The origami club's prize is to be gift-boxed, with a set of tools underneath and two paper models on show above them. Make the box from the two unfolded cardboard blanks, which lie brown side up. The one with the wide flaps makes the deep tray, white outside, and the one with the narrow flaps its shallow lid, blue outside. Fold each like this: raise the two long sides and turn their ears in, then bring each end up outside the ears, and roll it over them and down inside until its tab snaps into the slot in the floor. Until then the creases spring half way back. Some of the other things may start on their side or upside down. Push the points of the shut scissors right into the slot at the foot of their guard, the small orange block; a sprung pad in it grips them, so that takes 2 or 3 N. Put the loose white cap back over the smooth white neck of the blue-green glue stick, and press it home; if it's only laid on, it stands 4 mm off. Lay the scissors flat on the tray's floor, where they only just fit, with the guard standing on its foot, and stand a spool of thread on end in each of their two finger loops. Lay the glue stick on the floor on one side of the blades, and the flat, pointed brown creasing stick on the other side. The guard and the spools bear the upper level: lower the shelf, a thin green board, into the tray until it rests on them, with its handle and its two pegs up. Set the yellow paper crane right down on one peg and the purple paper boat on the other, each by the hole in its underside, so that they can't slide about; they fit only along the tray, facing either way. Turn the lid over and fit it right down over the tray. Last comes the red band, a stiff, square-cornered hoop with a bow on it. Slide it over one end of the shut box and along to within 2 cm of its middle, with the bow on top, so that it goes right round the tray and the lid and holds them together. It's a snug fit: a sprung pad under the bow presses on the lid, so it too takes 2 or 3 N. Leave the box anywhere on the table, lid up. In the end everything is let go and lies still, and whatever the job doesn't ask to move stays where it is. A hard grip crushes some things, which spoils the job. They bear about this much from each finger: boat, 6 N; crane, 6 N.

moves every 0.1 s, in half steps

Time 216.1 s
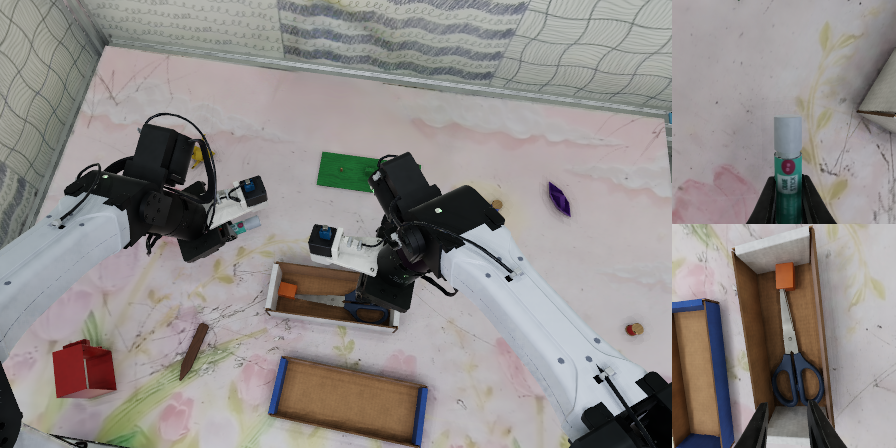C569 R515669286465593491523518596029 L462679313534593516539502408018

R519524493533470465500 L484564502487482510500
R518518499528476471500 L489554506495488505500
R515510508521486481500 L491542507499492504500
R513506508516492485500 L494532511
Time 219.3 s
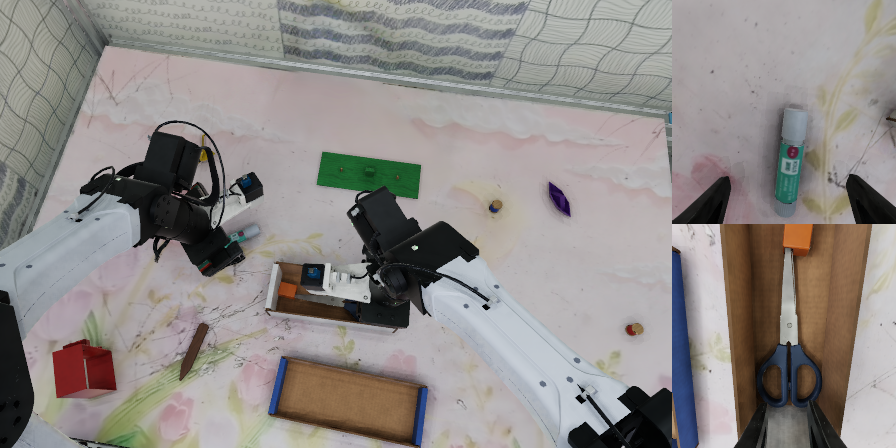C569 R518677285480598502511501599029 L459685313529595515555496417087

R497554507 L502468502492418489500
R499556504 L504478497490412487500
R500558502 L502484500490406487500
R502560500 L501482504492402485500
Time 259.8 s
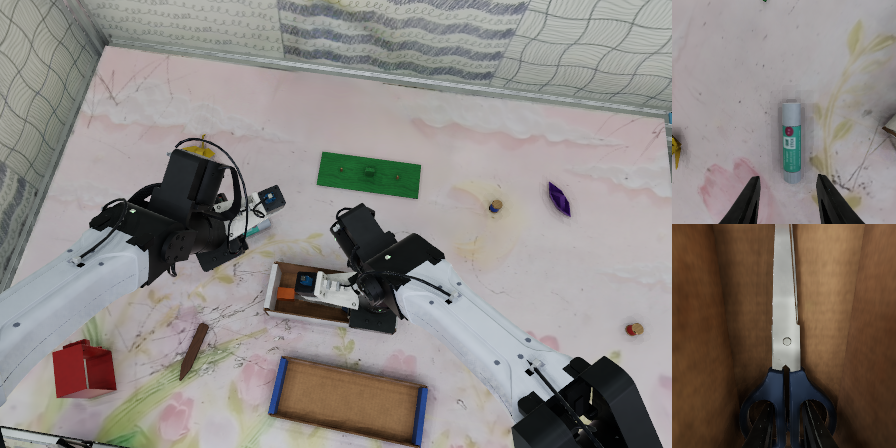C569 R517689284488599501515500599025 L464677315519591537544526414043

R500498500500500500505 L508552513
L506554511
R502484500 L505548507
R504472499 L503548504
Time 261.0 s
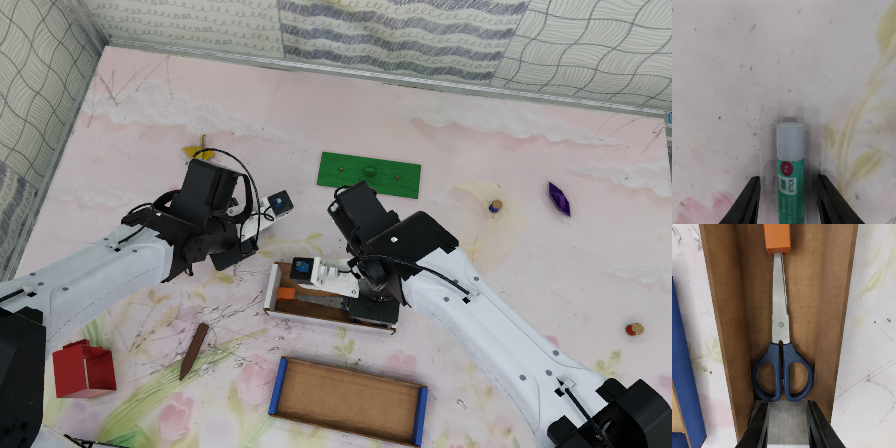C569 R516675285488599501515501599027 L466688318519591537544526414043

R509442491 L499502494
R505442495
R505444495
R505448493
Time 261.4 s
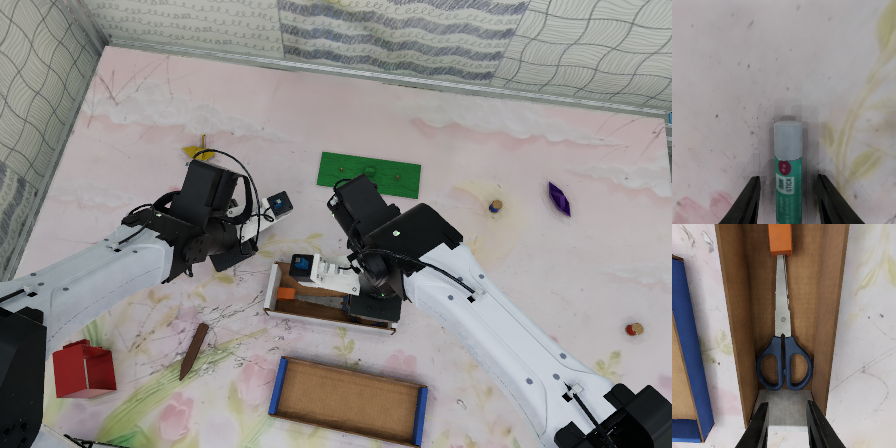C569 R516672285488599500515502599027 L466688318518591537544526414043

R505448495
R505448495
R505450495505500503500
R505456495505500503500
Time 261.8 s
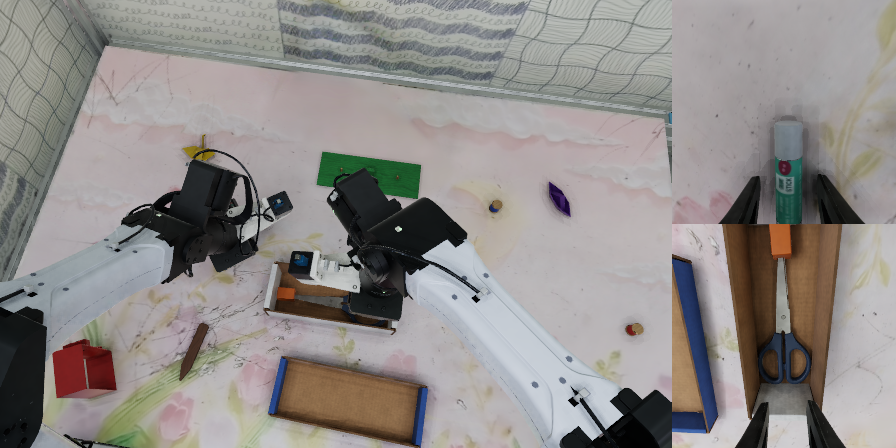C569 R517669285489599500515502599027 L466688318518591537544526414043

R505462495505500503500
R503464495505498503500
R504466497507500503500
R504466497507500505500
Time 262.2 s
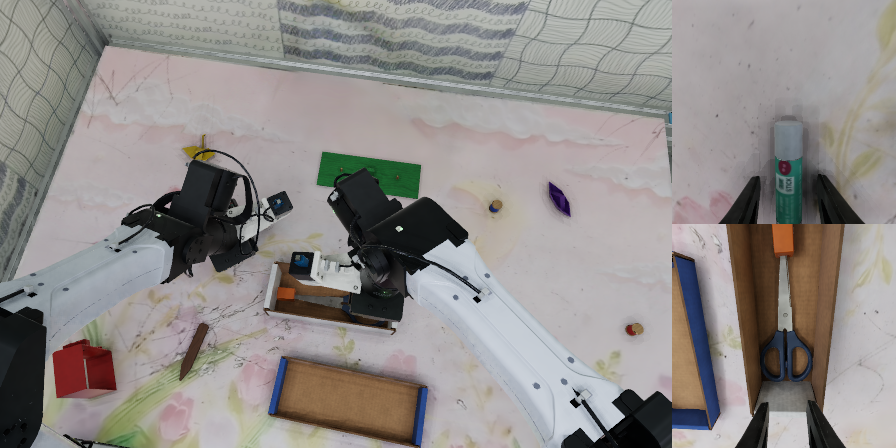C569 R517668285489599500515502599027 L466688318518591537545526414043

R502466498507500505500
R504472497505500503500
R504488497
R504502497
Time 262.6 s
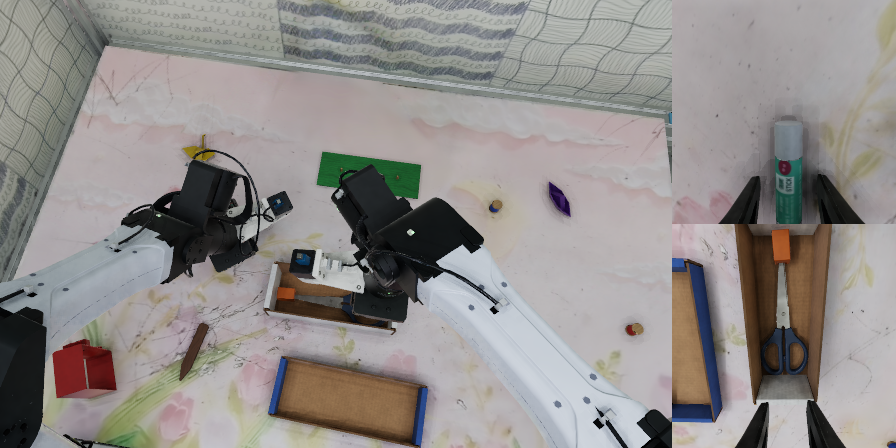C569 R517663285487599503515499599027 L466688318518591537545526414043

R502506500
R500506500
R500504500
R500504500
R500504500
R500504500
R500504500
R500504500
R500504500
R500504500 L500500500500498500495
R498504500 L500500500500498500495
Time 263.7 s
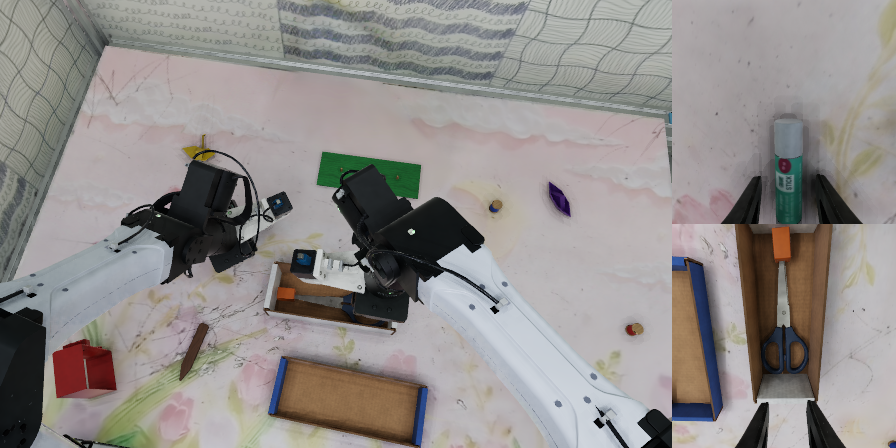C569 R517663285487599502516500599027 L465689317518591537545526414039

R498504500 L500500502500498500490
L500498502500500500490
L503498504502500498490
R500504500 L503498506502500498490
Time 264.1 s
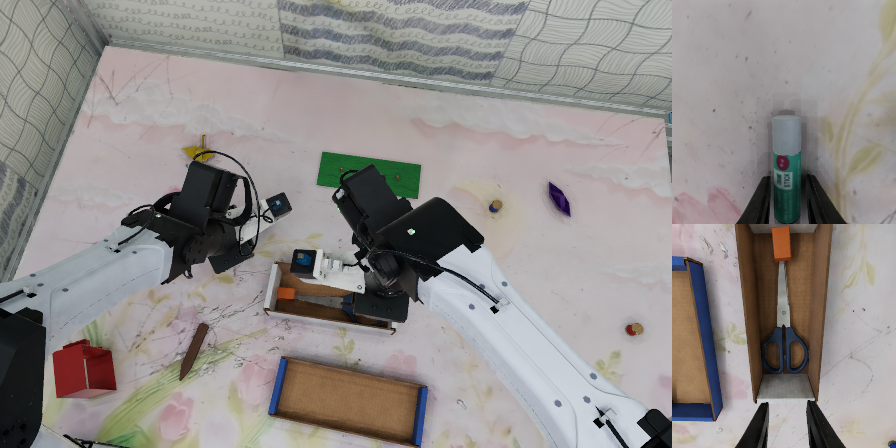C569 R517664285487599502516500599027 L465689317517592536545526414025

L503498506502500498490
L505496505502500498490
L505496505502500498491
L505496505502500498491
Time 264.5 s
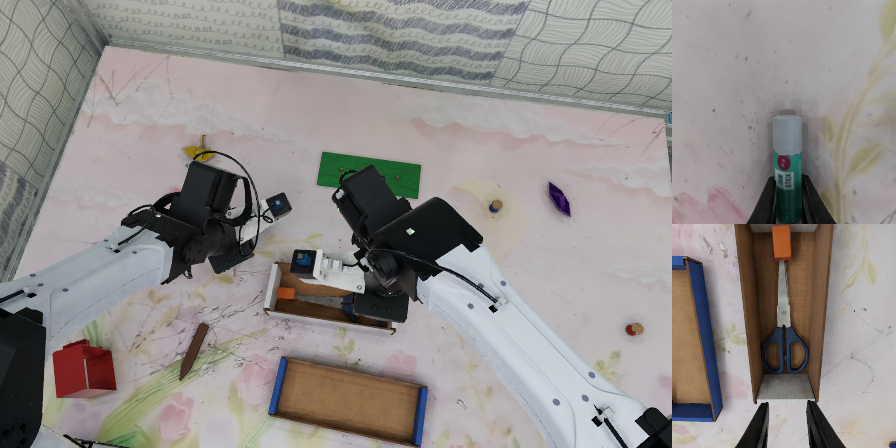C569 R517664285487599502516500599027 L465689317517592536545526414018

L503496506502500498495
L503496506502500498495
L505496505502500498495
L505496505502500498505
L505498505
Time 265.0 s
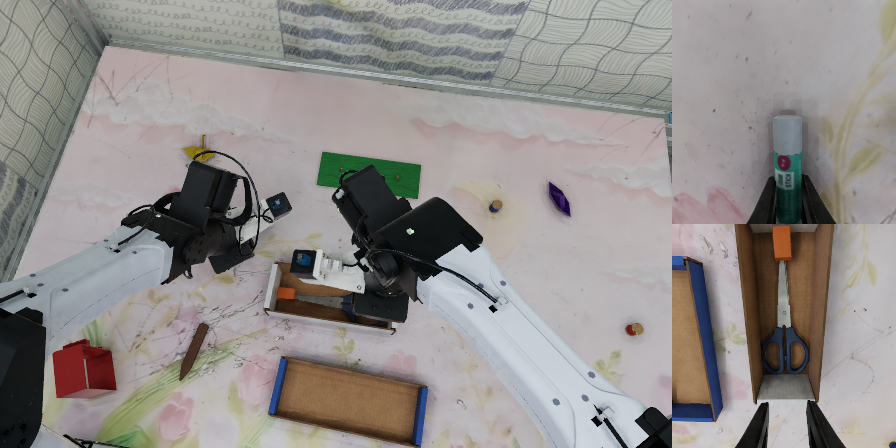C569 R517664285487599502516500599027 L465689317517592536545525414018

L503498504
L503498504
hold
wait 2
R530504497500510500500 L500468502502506500500
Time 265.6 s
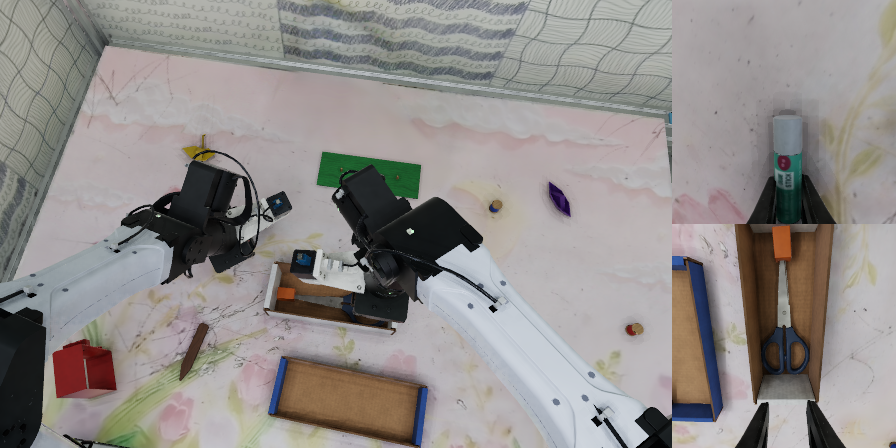C569 R517664284487599502516500599027 L465689317518591537545526415018

R558508495498522498500 L500436502502512502500
R604510490497538496500 L522402483504522501500
R629494495504550499500 L541380461505530503500
R639484497508556501500 L571400424503546506500
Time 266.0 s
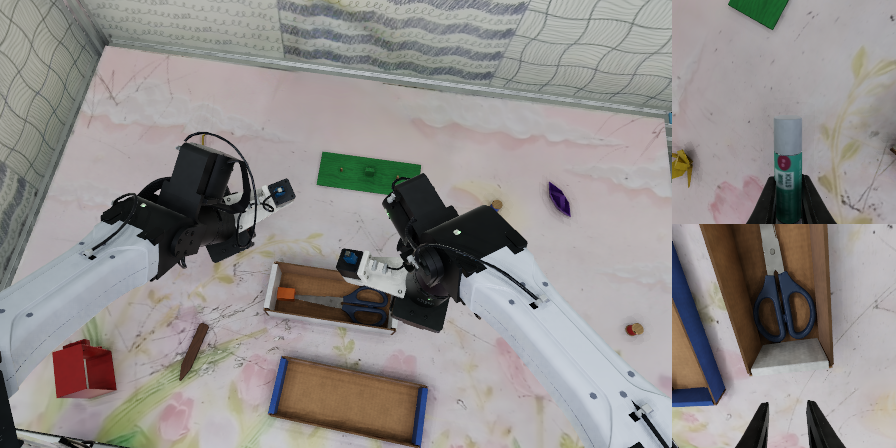C569 R535669281491600497535506594027 L470673318523588541539530413018

R642486501510558499500 L598430396499560508500
R639494499508558497500 L607468379498568510500
R641500497505558495500 L607488379500570512500
R645502494505558493500 L586506402501560510500
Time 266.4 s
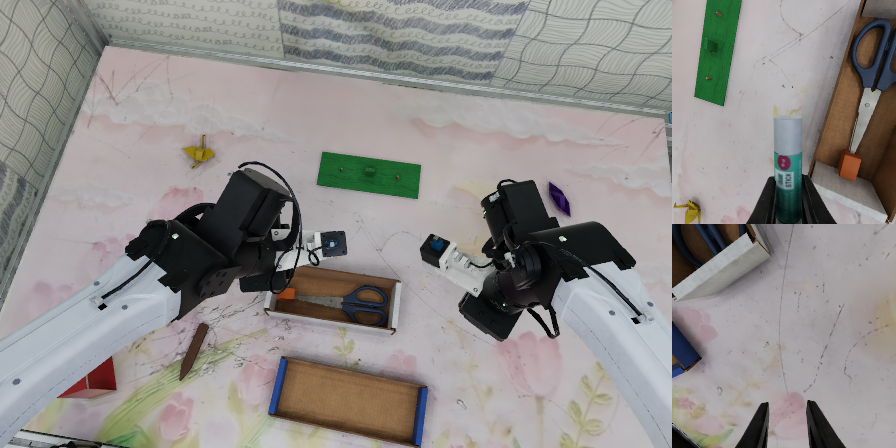C569 R558670280491600498563507577027 L490666301534588533507532406018

R647500494505558493500 L567520423503548508500
R649500494505556491500 L530536455503534506500
R649500494504556489500 L507552477503528506500
R648502492502554490500 L496544488503518506500
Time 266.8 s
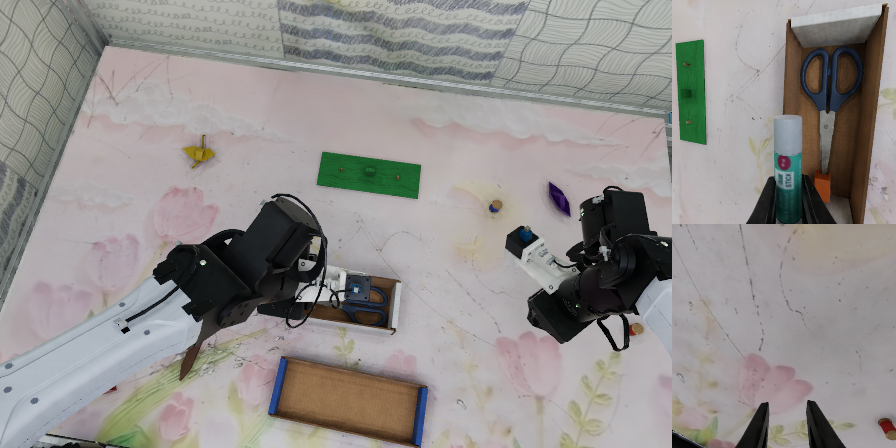C569 R583672278492600500585507552027 L497669294538588528490534407018

R648502488502554490500 L497532494501514504500
R650506485498554488500 L497522496501508504500
R650512487496556488500 L495522495499506504500
R635512494496548488500 L493524495497504505500
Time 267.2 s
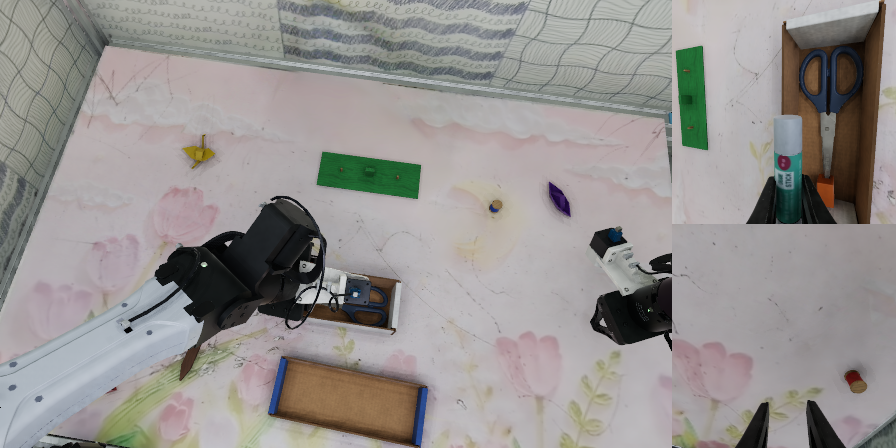C569 R607674276495600500597505523027 L498669294539587528487536408018

R617506496499542490500 L493524493497504505500
R587500499499530490500 L493522493497504505500
R567498500499524490500 L493514495
R538496500499514492500 L498506498
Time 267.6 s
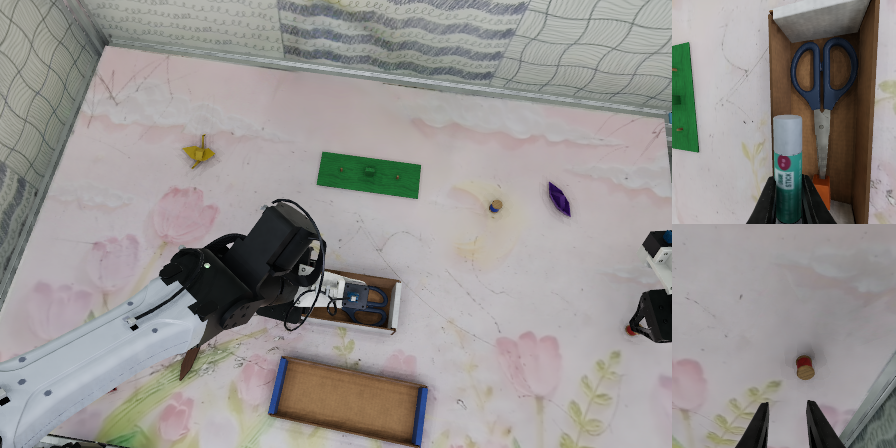C569 R620675276497600500600503506027 L497672293538589527485534407018

R522496499499508494500
R512494498499504494500
R510494500499502494500
R510494500499502494500
R510494499499502494500
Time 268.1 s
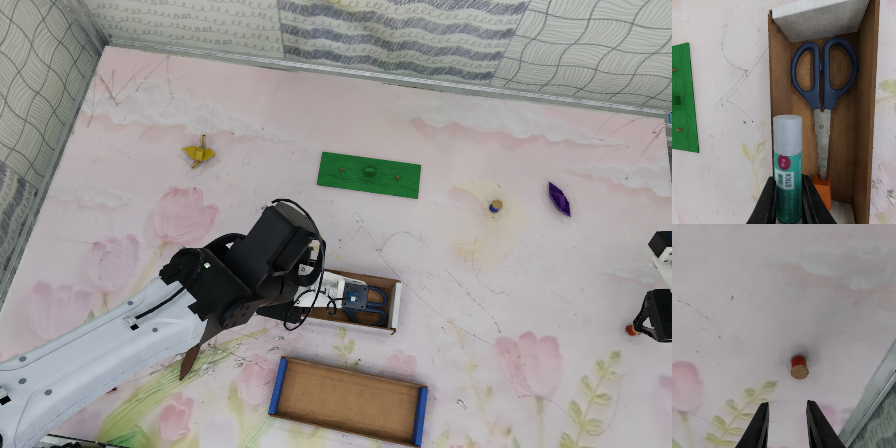C569 R621675276497600501600503504027 L497672293538589526485534407018

R508494499
R506496499
R504496499
hold
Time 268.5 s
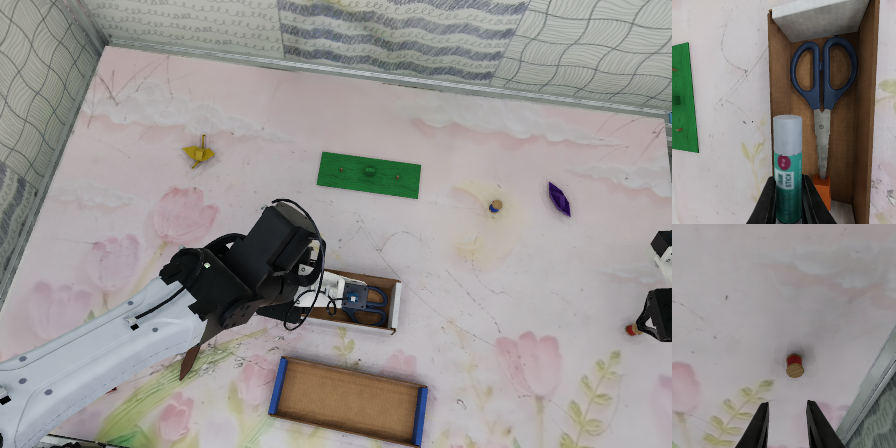C569 R622675276499600500600501503027 L497672293538589526485534407018

hold
hold
hold
R500498500500500500515 L498522502500498502500
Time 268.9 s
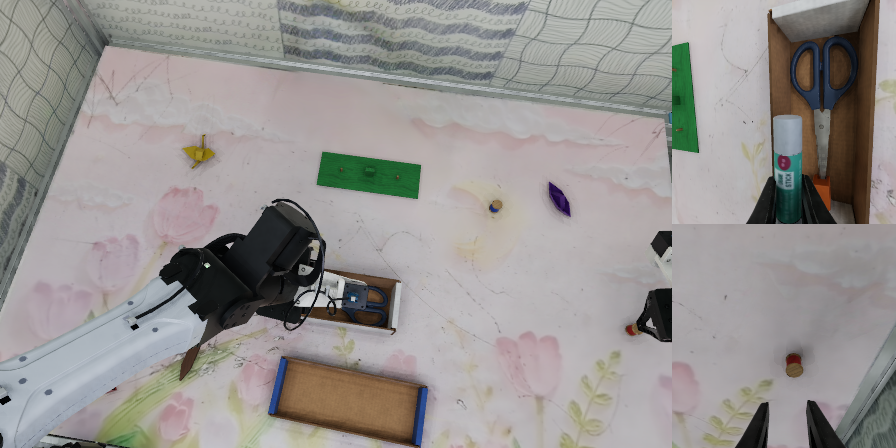C569 R622675276499600500600501503031 L497672293538589526485534407018

R500498500500500500514 L497540505
R500498500500500500507 L497552505501496504500
L499534508
L502522514504496501500
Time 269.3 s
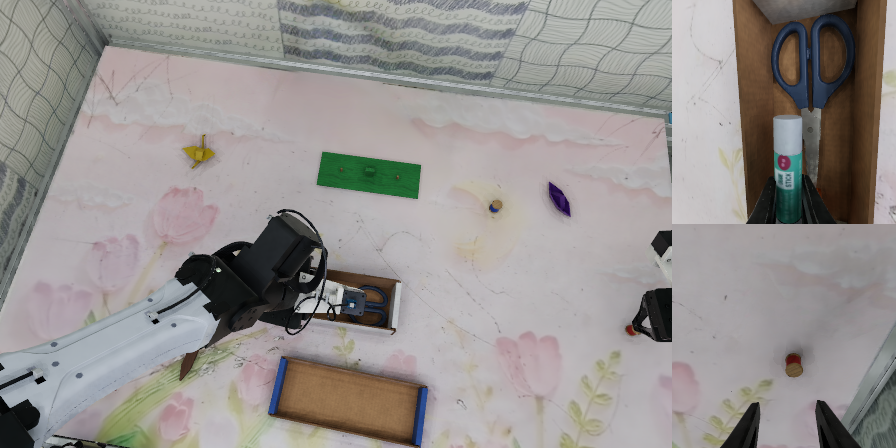C569 R622675276499600500600501503041 L496680292536590524484531406018

L502514516506496499500
L500518512506496501500
L497520509504496501500
L498516510504496501500
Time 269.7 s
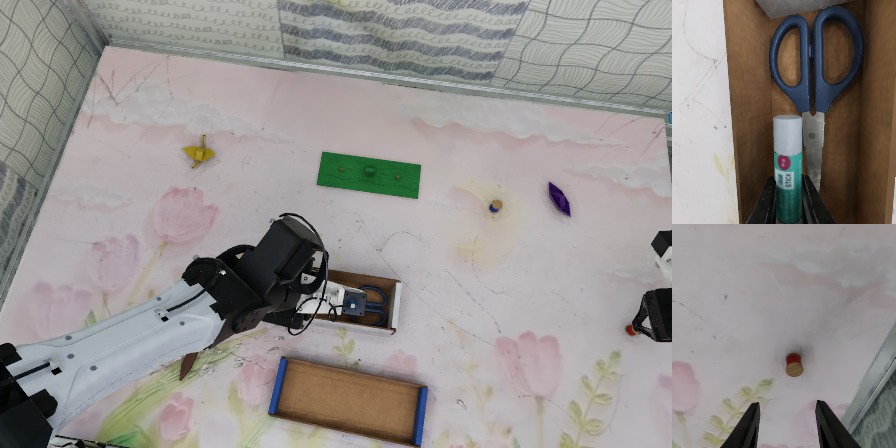C569 R622675276499600500600501503041 L496683293536590525484532407018

L500514510504496501500
L498514510504496501500
L497516509
L495510507
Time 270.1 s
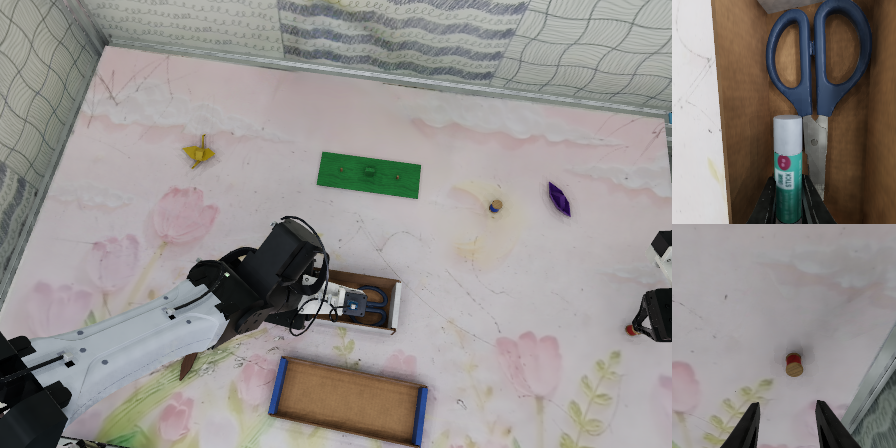C569 R622675276499600500600501503041 L497686293536590525484533407018

L495504509
L495500509
L495498509
L495498507
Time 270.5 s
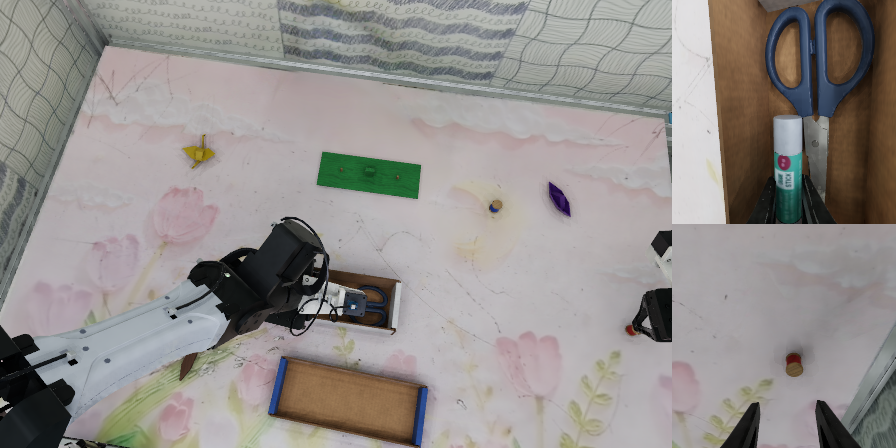C569 R622675276499600500600501503041 L497686293536590526485533407018

L495500507
L497500507
L497500505
hold
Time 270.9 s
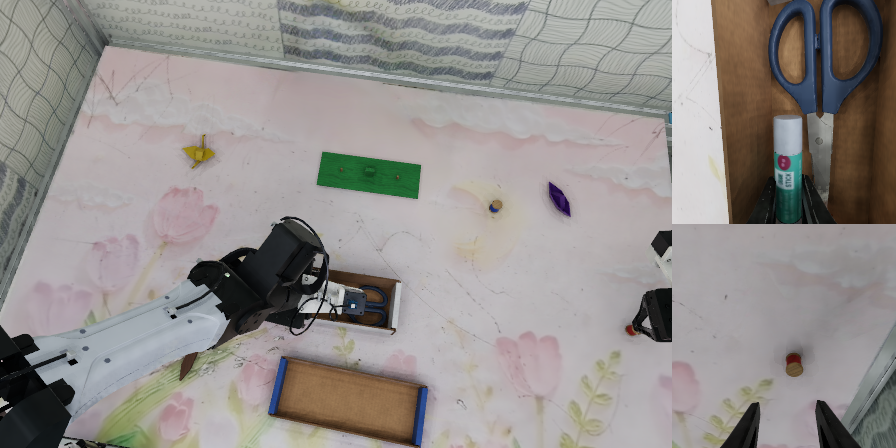C569 R622675276499600500600501503041 L496686294535590527485534407018

hold
hold
hold
hold
L502500500500500500514
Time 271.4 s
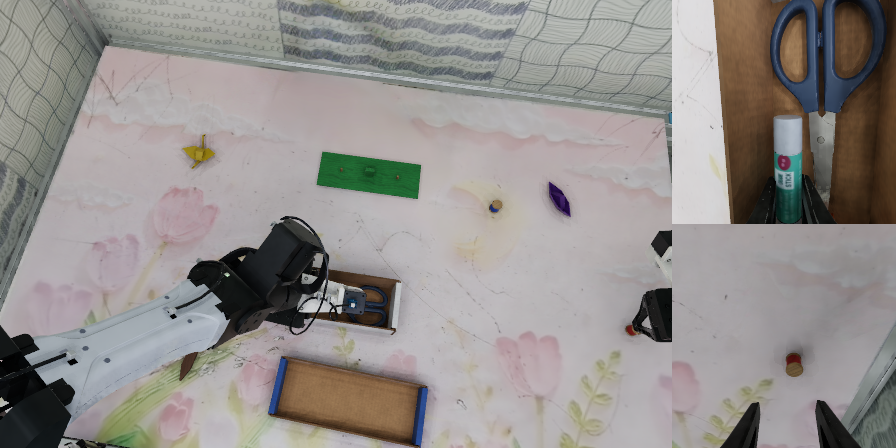C569 R622675276499600500600501503041 L496686294535590527485534407020

L500500500500500500506
hold
hold
L493490495
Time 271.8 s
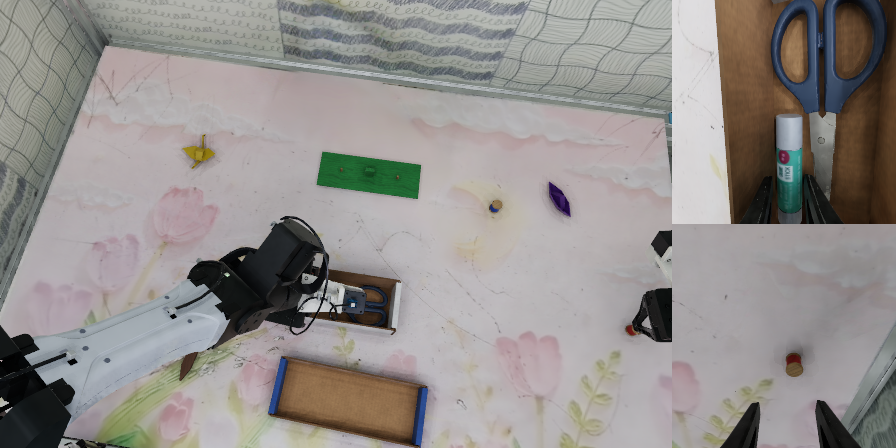C569 R622675276499600500600501503041 L496686294535589527486534407024

L489478492
L486452490
L484426488
L489392492
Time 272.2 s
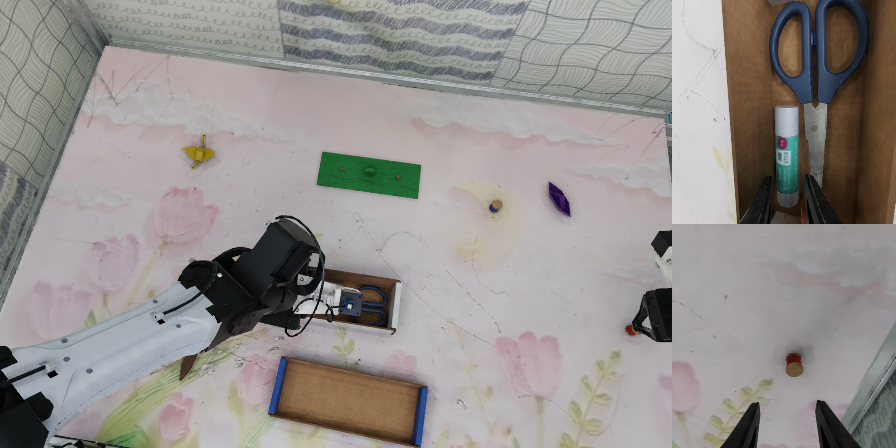C569 R622675276499600500600501503041 L494682293535590527485533407024

L495370497
L480388487498484498500
L457420470491470497500
L421474445481446495500
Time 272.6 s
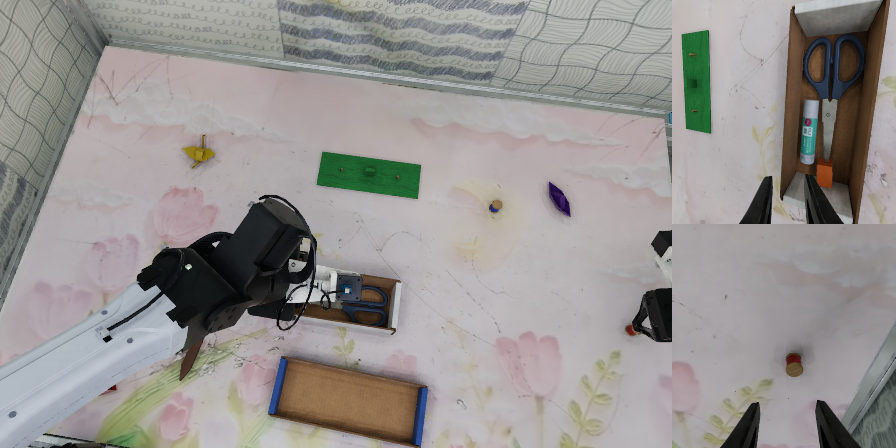C569 R622675276499600500600501503041 L492665293536588531495535407024

L399508434474426492500
L388530428472414490500
L389528436474406486500
L394524443477402483500
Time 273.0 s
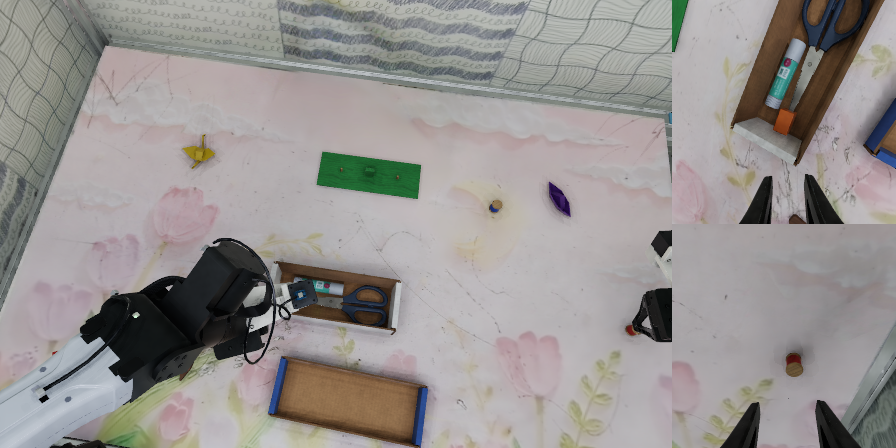C569 R622675276499600500600501503041 L476670282527591532534522409024

L395522445479400483500
L394524443477400483500
L392528442477400483500
L401526446478410487500
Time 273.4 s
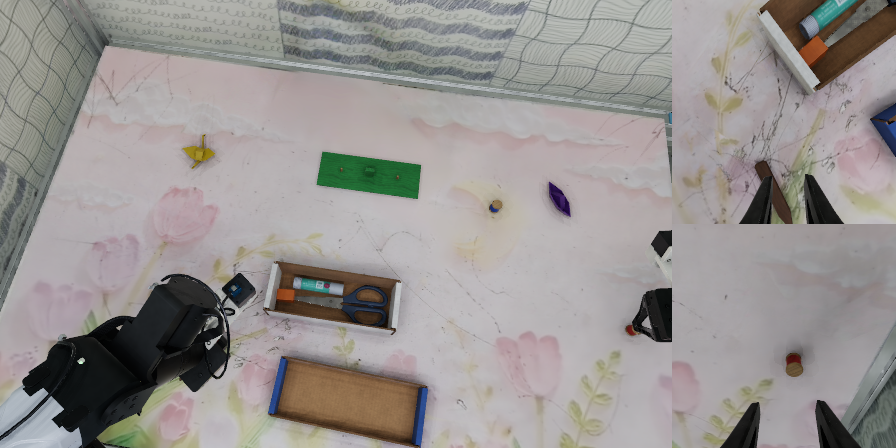C569 R622675276499600500600501503041 L460675273519592534575509434024

L413524448480420489500
L433518460485440492500
L446516464487454496500
L466510475490472500500
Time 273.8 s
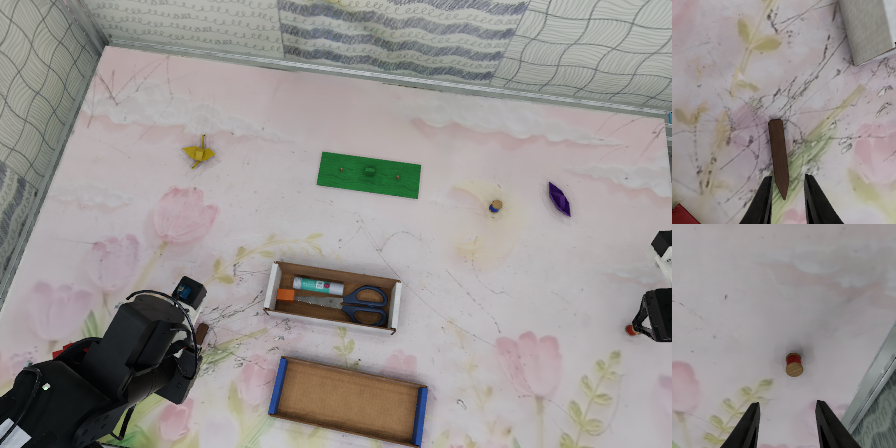C569 R622675276499600500600501503041 L451677268514593533591501458024

L479504483494484501500
L488502488496492503500
L488502490
L489500492
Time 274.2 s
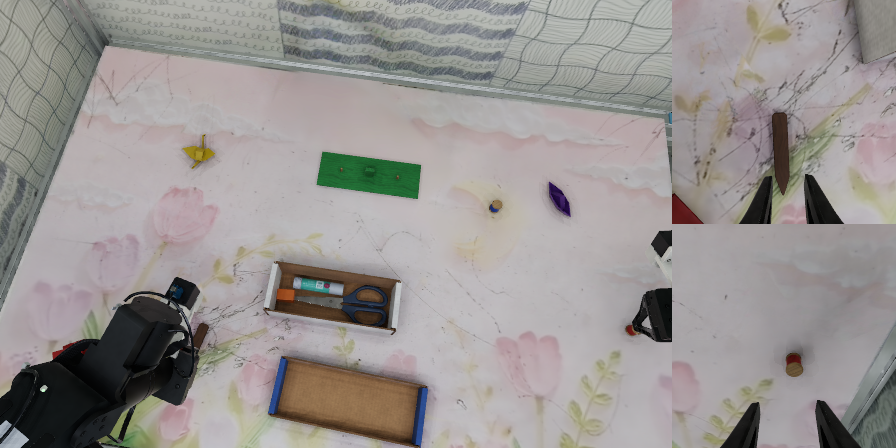C569 R622675276499600500600501503041 L449678266513594532594499465024

L489500492
L491500493
L493502495
L495502497
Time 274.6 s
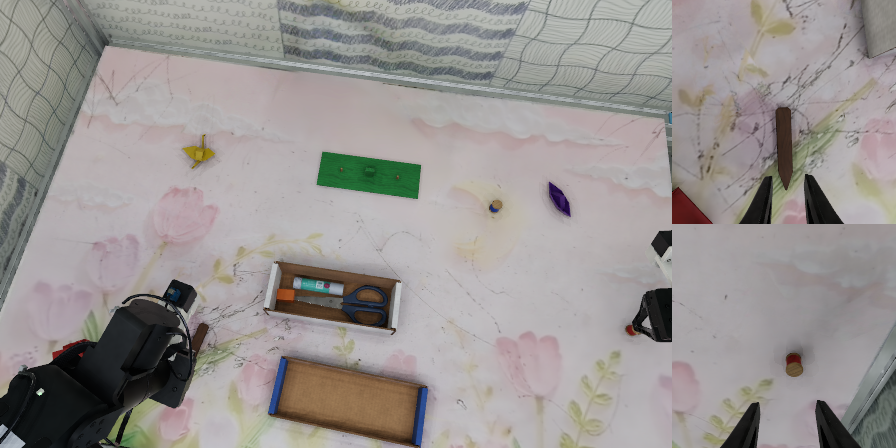C569 R622675276499600500600501503041 L448678266512594531594500465024

hold
hold
hold
hold
R504520501 L501518506500498498516
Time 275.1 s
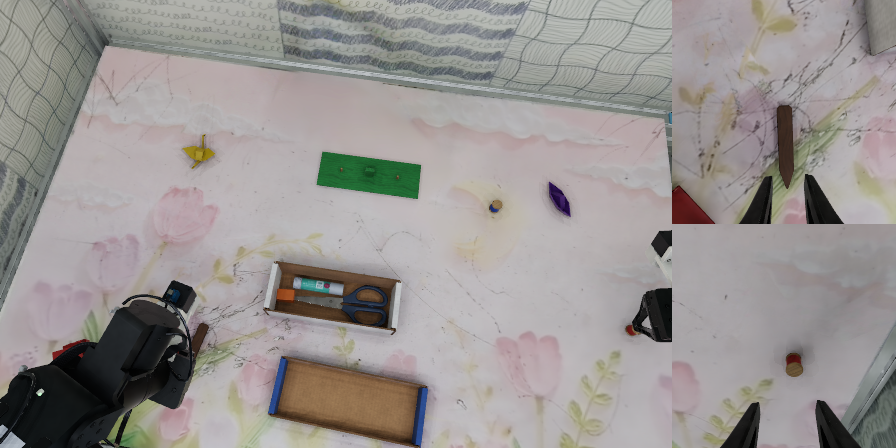C569 R622675276499600500600501503041 L448678265511594531594501465028

R510534500 L501534510500496498516
R510540500 L504534512500496498509
R508550497 L509528517
R505554495 L513520522507498495500
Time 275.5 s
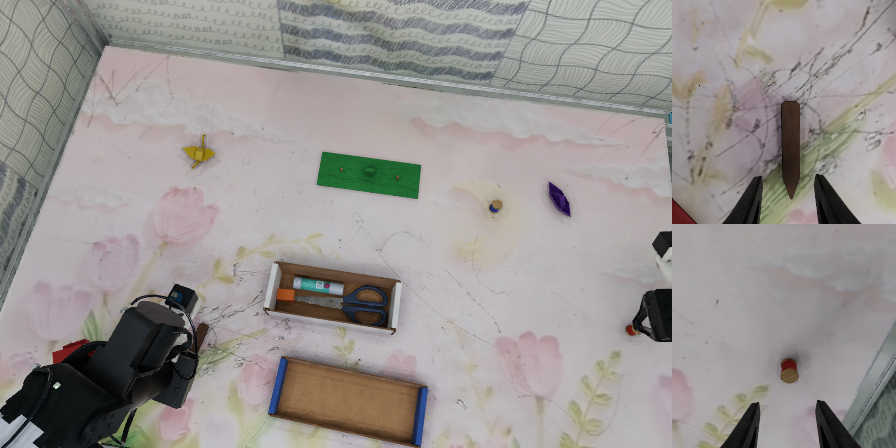C569 R623676276500600501600500503041 L447683265509595529594501467039

R503554495 L513520522507498495500
R503548495 L511516519505498495500
R503544495 L511512519505498495500
R501542494 L511512519505498495500
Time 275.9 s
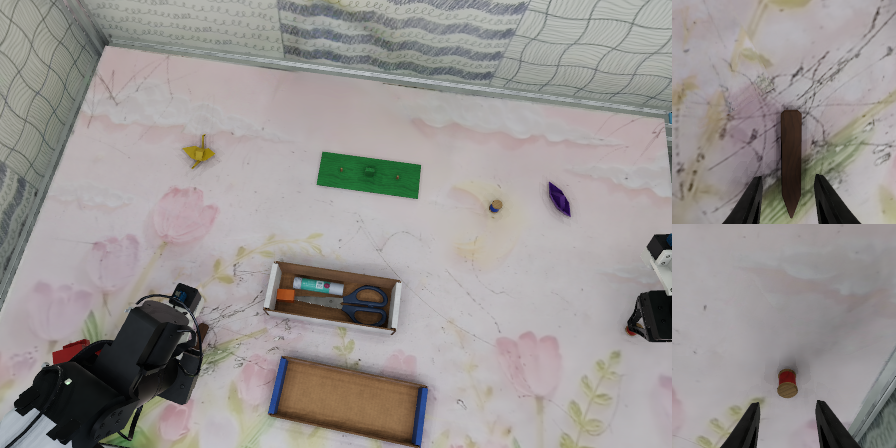C569 R624680277500600501600500502041 L447687266509595530595501468039

R499544492 L511514517505500495500
R499544492 L508516515
R499544492 L508512515
R499538492 L510508513
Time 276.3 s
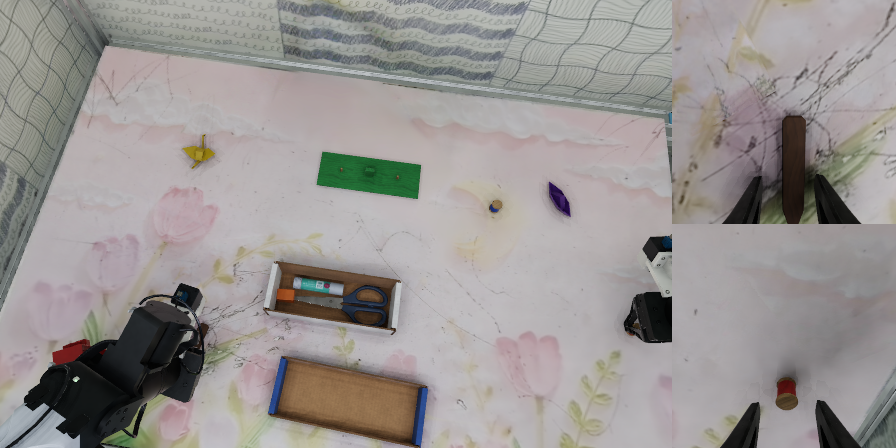C569 R624683277500600502600500502041 L447690267509595530595501469039

R497532490 L510502513
R497528490 L510500511
R496526488494498503500 L509500509
R496526488494498503500 L509500507
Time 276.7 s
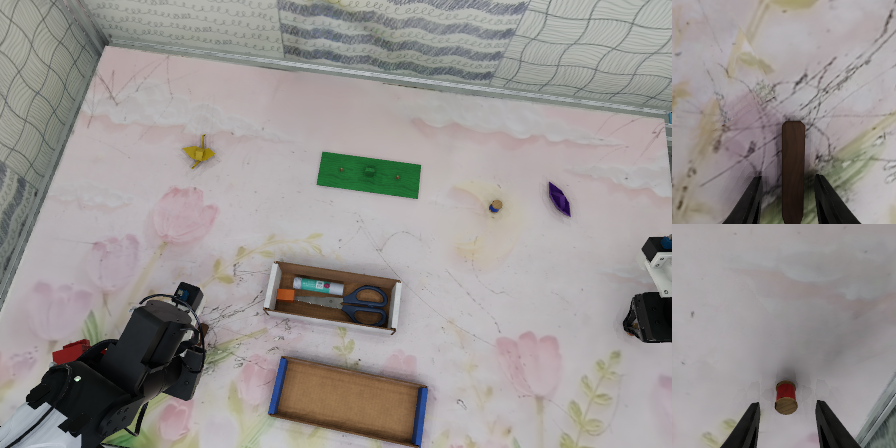C569 R624684277500600502600500502041 L448690268510594531595501469039

R496526488494498503500 L507500505
R497522490494498503500 L507500505
R499514494 L507500503
R502504498
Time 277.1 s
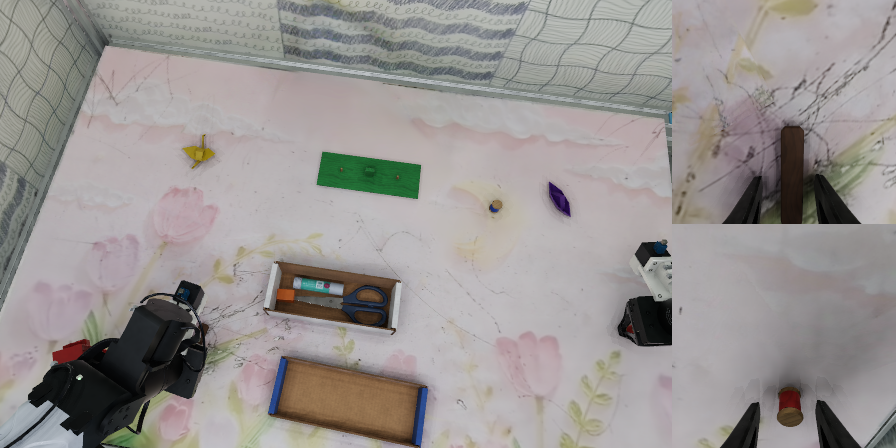C569 R623687276499600499600501503041 L448690268510594532595500469039

hold
R500500500500500500495 L502498500500500500495
R500500500500500500495 L500500498500500500495
R498500500500500500494 L500500498498500500494
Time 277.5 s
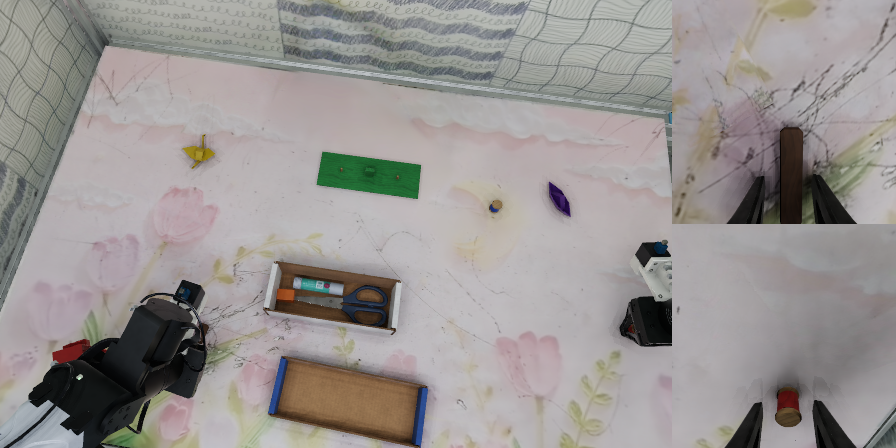C569 R624687276499600499600501503036 L448690268510594532595500469035

R498500500500500500494 L500500500498500500494
R498500500500500500494 L500500500500500500494
R500498500500500500494 L500498500500500500494
R500498500500500500494 L500498500500500500494
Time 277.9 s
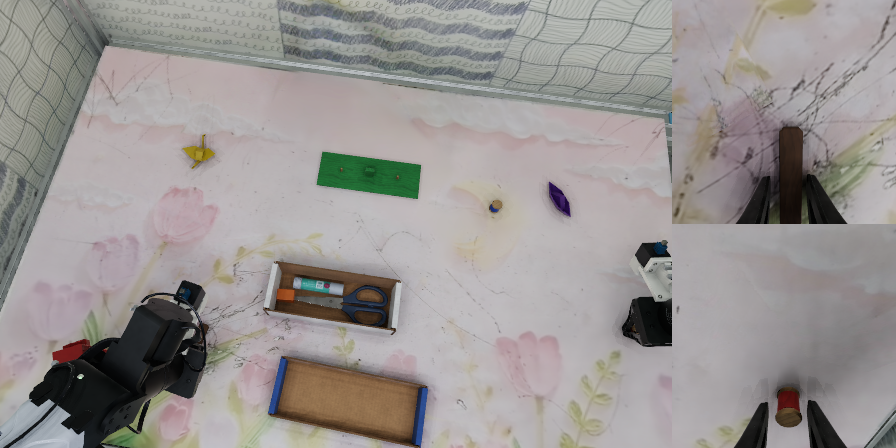C569 R624687275499600499600501503027 L448690268510594532595500469026

R498498500500500500494 L500498500500500500494
R500498500500500500494 L500498500500500500494
R500498500500500500494 L500498500500500500494
R500498502502500500494 L500498500500500500494
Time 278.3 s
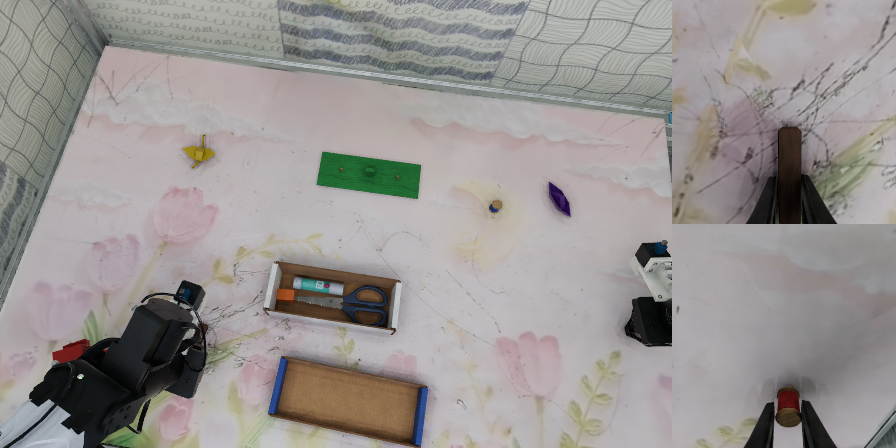C569 R624687275499600499600501503019 L448690268510594532595500469019

R500498502502500500494 L500498500500500500494
R500498502502500500494 L500498500500500500494
R500498500500500500494 L500498500500500500494
R500498500500500500495 L500498500500500500495
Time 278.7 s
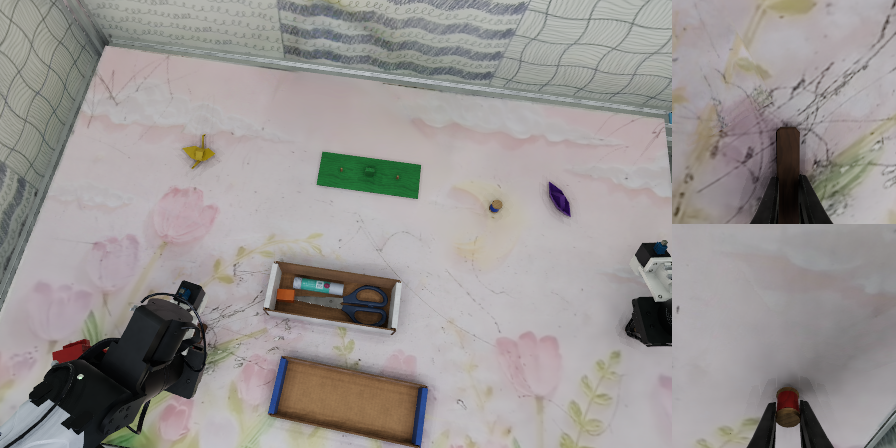C569 R624687275499600499600501503017 L448690268510594532595500469015

R500498500500500500507 L500466500498510502507
L502434500494518503500
L526396512490536503500
L545380515483552505500
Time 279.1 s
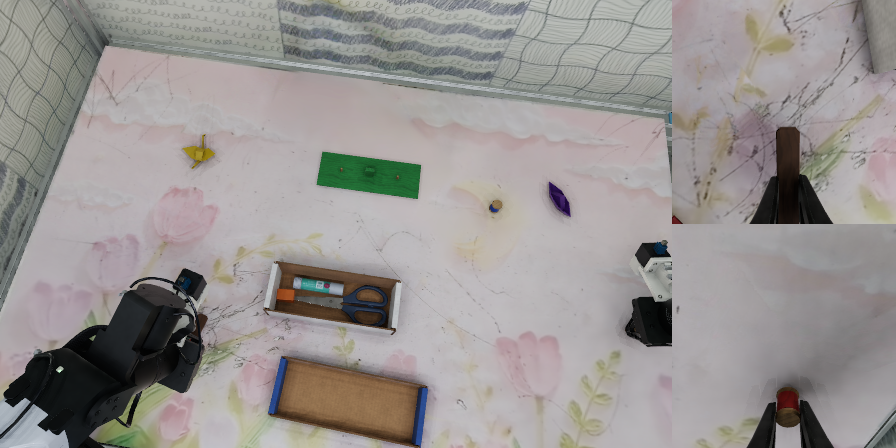C569 R624687275499600499600501503017 L450681270513594532593500462015

L569400514473568508500
L584426507467580509500
L593458502464590505500
L591472502466594501500
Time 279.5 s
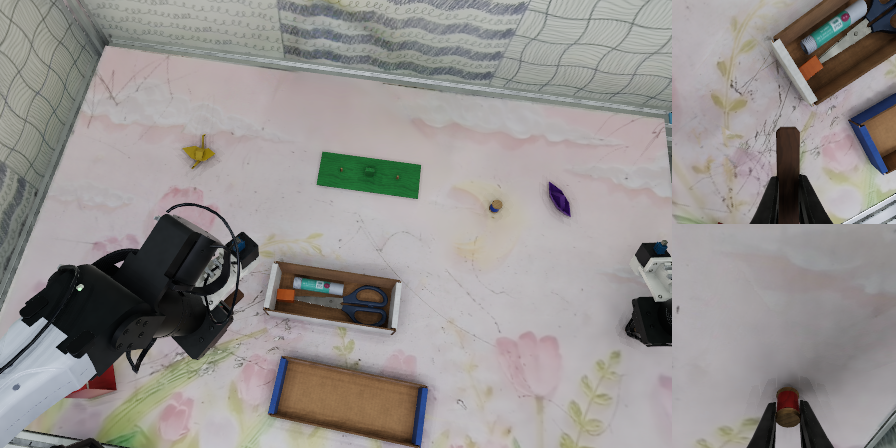C569 R624687275499600499600501503017 L465664279520597513570496429015

L594486506469596495500
L598494507470598488500
L610512508471596484500
L619526508472592478500
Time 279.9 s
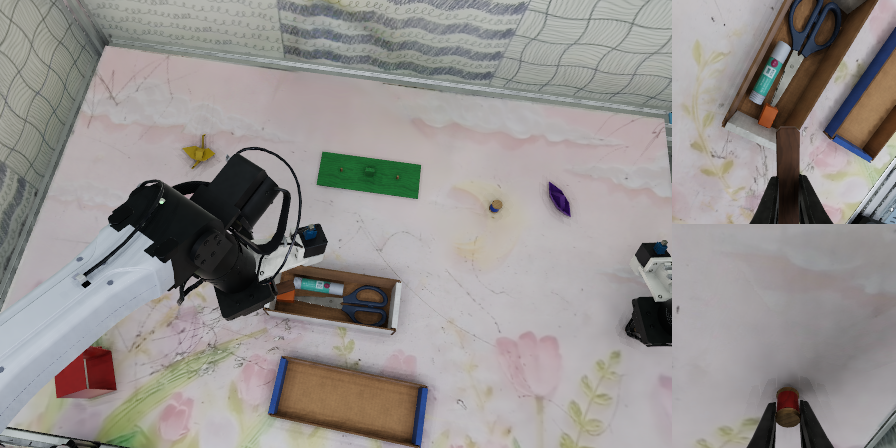C569 R624687275499600499600501503017 L480662285524597494537485408015

L603542501474582478500
L582552494476570477500
L544550485481554481500
L521542481483544482500
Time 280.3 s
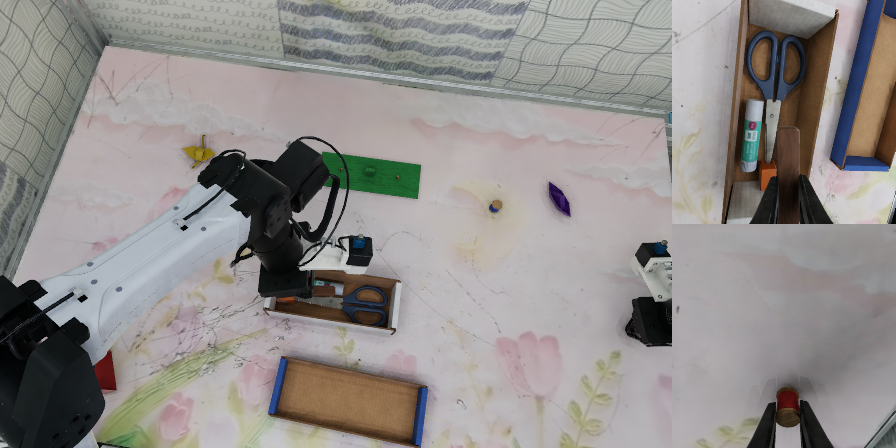C569 R624687275499600499600501503017 L494671288527593474498474404015

L509526480488530486500
L506514485490518489500
L506506487491510493500
L502508488490504498500
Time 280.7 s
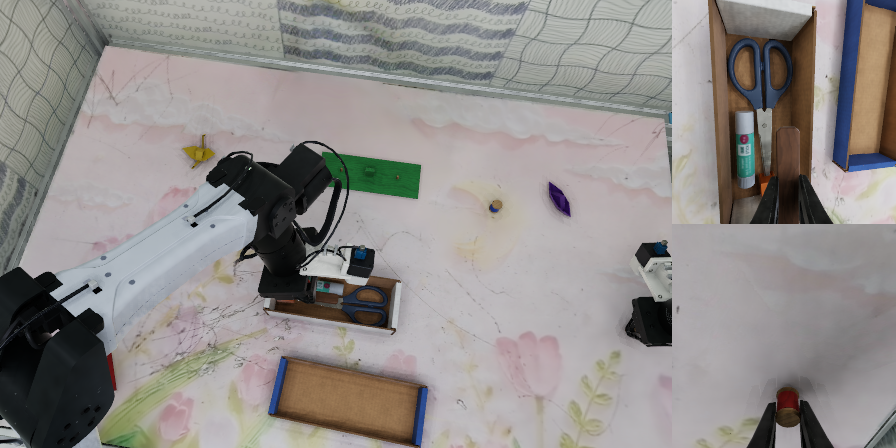C569 R624687275499600499600501503017 L496673287528591471487473405015

L502508490490502500500
L502508490490500500500
L501506492492500499500
L499502494
